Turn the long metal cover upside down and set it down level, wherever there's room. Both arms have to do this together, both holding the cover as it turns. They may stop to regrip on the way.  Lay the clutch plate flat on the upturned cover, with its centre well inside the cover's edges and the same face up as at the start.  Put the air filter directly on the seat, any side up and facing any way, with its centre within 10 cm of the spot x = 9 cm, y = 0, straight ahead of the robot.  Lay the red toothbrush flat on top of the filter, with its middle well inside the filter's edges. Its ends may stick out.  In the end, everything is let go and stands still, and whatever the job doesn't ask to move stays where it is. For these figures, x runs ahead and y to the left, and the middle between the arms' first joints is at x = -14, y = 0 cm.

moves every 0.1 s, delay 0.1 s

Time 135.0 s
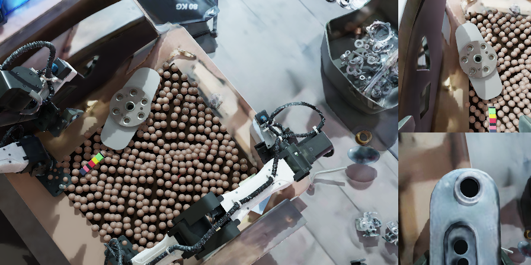C578 R551769304488586550587485547054 L430714316540583539569500428093

R469448492500505499490
R459453493501509498490
R454469495501511497490
R453491499500512498490
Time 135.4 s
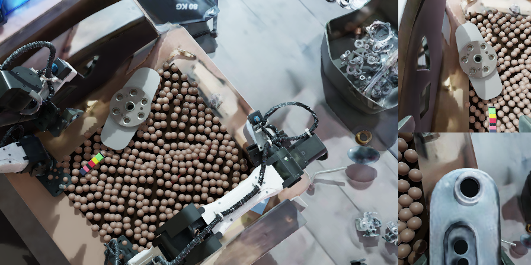C578 R539754299490586550591487540054 L430714316540583539569500428093

R473503504500510497490
R480504505501512495490
R481499506503514493490
R472497504503515492490
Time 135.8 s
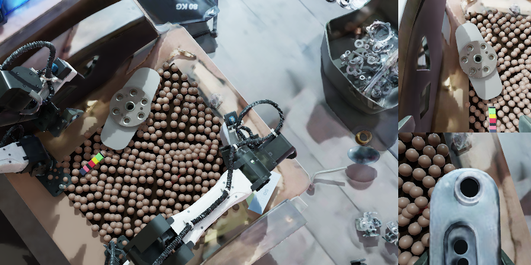C578 R527757297491588547594493532054 L430714316540583539569500428093

R480493509504512492490
R482493510505512492490
R482496508505514492490
R473499504504516493490
